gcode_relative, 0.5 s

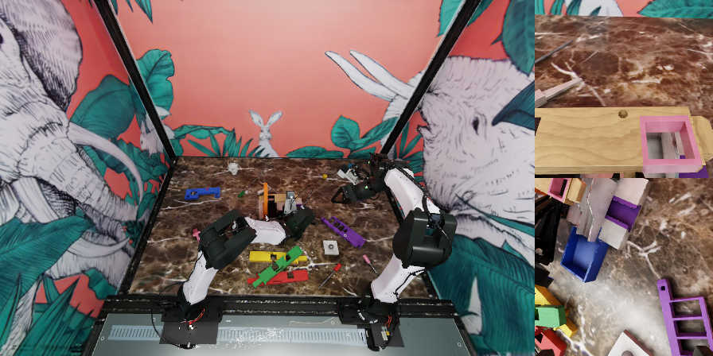R 351 -234 174, 12 58 -80, 44 -76 -48, 77. L 380 -37 84, 91 4 -40, 4 -100 1, 8. Camera -129 56 874, 64 -1 -77, 1 -100 1

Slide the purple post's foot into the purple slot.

T1 G91 G1 X-20.3 Y-23.4 Z-24.4 A-16.6 B5.7 C7.3 S77.8
T2 G91 G1 X0.0 Y0.0 Z0.0 A0.0 B0.0 C0.0 S5.1
